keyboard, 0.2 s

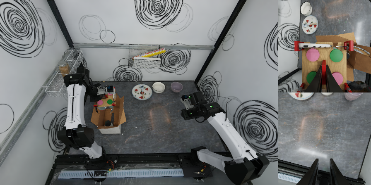R 315 675 380, -11 91 40, 96 -1 28, 29. L -207 581 446, 39 86 32, 12 30 -95, 8. Camera 884, 2 77 64, 100 -2 0

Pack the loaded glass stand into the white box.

L> a3 x8
